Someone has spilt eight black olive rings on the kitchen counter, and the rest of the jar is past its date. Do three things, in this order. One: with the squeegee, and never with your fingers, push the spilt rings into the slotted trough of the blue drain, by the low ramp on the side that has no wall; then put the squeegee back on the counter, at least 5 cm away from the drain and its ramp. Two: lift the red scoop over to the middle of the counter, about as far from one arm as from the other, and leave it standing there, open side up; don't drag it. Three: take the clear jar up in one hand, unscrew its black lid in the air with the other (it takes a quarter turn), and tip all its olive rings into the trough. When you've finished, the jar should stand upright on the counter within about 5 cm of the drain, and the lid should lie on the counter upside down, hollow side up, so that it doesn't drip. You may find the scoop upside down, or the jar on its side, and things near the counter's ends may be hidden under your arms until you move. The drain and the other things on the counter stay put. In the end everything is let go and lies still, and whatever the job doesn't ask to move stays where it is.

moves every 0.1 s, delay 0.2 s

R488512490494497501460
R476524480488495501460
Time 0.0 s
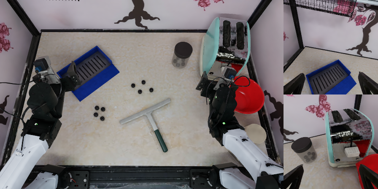C567 R578672345516526595597512480094 L429651343489517598598486513093

R456529466485489501469
R444528457484486501488
R440526450485484499500
R440526448485484498500
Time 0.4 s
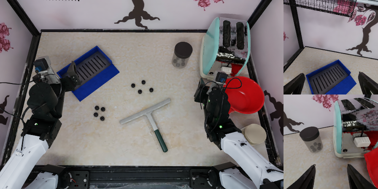C567 R567677340506535593599511490052 L429651343489517598598486513093

R444528443486484495500
R447528441487484494500
R449523439490483493500
R449518439493482493500
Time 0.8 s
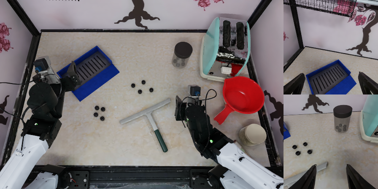C567 R545682326485546588599510512051 L429651343489517598598486513093

R454512447497484496500
R457508458499486499500
R476515477500494500500
R491524490501499499500
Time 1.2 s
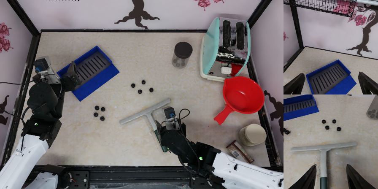C567 R523690303463556574591505542051 L429651343489517598598486513093

R502523499501503499500
R508523501501504498500
R503509502502503500500
R500500503503503502500
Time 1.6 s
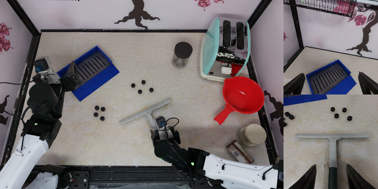C567 R520699298462561570588501547051 L429651343489517598598486513093

R499496503503503503500
R500496502503502502500
R502497502502502501500
R503498502502502501500
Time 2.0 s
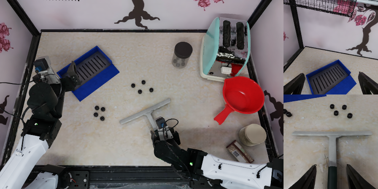C567 R520701298462560570589501546051 L429651343489517598598486513093

R503499502
R502499501
R500498501
R499498500
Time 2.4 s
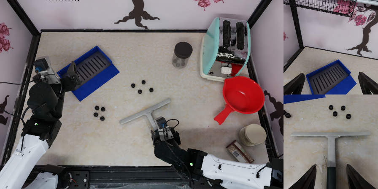C567 R520701298463559571589501545051 L429651343489517598598486513093

hold
hold
hold
R493503502502500504500
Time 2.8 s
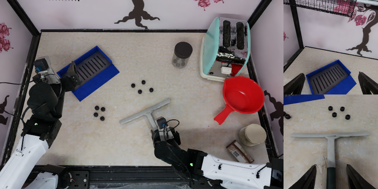C567 R520700298463559572589501545051 L429651343489517598598486513093

R487506505503499509500
R491520504502499505500
R496529502500499501500
R500527500499499499500
R502523500499499498500
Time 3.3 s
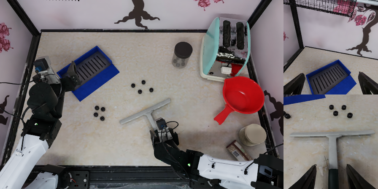C567 R519705298462557573589503545051 L429651343489517598598486513093

R500512500
R498506501
R497501501
R499502500
